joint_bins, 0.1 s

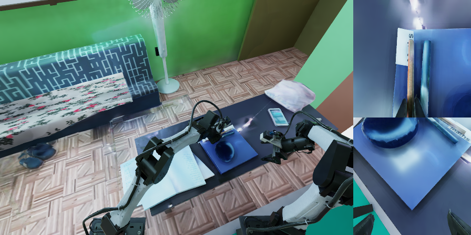R joints -27 106 71 -63 -39 -100, 317 -353 74, 20 61 -77, 94 -33 -2, 89. L joints -44 144 118 -23 13 16, 435 -160 39, 32 -60 -73, -90 -43 -4, 8. Camera -40 50 802, 62 2 -79, -1 -100 -3

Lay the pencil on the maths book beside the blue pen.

128 128 128 128 128 128 248 128 128 128 128 128 128 6
